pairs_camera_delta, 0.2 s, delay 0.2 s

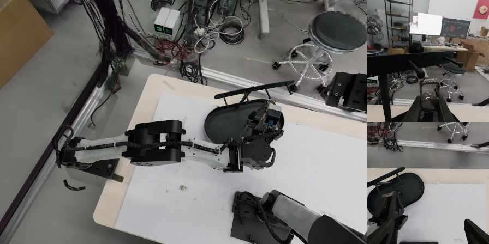R 372 -55 450, 12 -9 99, 97 24 -9, 94. L 263 -47 613, 35 -90 27, 93 29 -24, 21. Camera 704, 0 -36 -93

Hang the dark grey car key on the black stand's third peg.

R: position x=+0 y=+0 z=+0 | L: position x=-6 y=-10 z=-12 rotation rx=-0.2 ry=+0.5 rz=-1.5 grip=-21
